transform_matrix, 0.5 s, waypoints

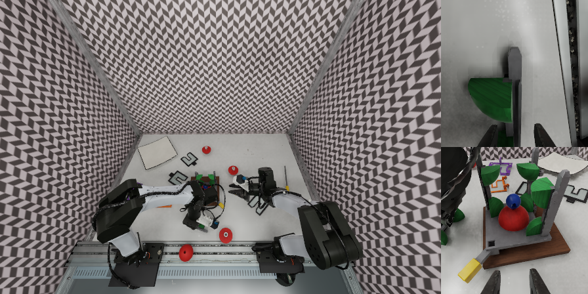R 250 -103 110, 17 93 -34, 98 -18 -1, 25. L 109 74 29, -26 10 -96, -91 32 28, 32. Camera -45 -55 799, 63 1 -77, 0 -100 -1
right matrix: 0.068 0.984 0.166 0.250 0.333 -0.179 0.926 -0.103 0.940 -0.007 -0.340 0.110; gripper: 0.025
left matrix: -0.334 -0.906 -0.259 0.109 -0.942 0.320 0.096 0.074 -0.004 0.276 -0.961 0.029; gripper: 0.032

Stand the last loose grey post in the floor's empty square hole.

right gripper: 0.026
left matrix: -0.334 -0.906 -0.259 0.106 -0.942 0.321 0.095 0.074 -0.003 0.276 -0.961 0.020
